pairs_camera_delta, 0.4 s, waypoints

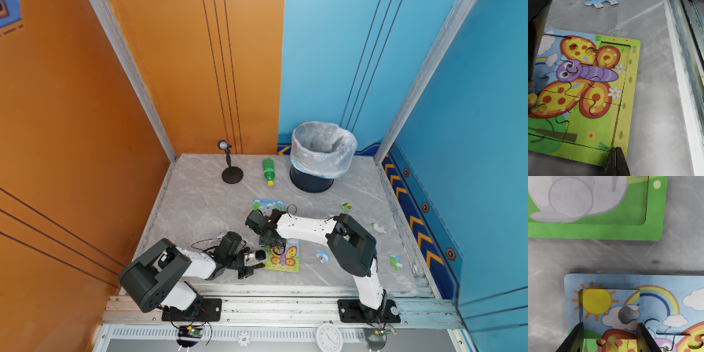R 38 272 901, 4 44 89, 99 8 -8, 39. L -9 350 850, 81 33 48, 7 77 -64, 0. Camera 897, -1 -64 -77

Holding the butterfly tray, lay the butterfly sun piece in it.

R: position x=-4 y=+3 z=+0 rotation rx=+1.5 ry=+0.1 rz=+0.8 grip=-3 | L: position x=-6 y=+10 z=+4 rotation rx=-2.0 ry=-2.2 rz=+1.2
